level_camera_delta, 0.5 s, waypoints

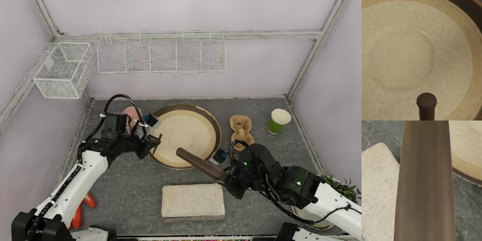R 116 647 289, -59 71 39, 54 -2 84, 31. L -100 648 429, 68 58 44, 57 -5 -82, 9. Camera 877, -1 78 63, 100 2 0

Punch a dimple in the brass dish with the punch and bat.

R528594466495484494469 L535511421489508535491
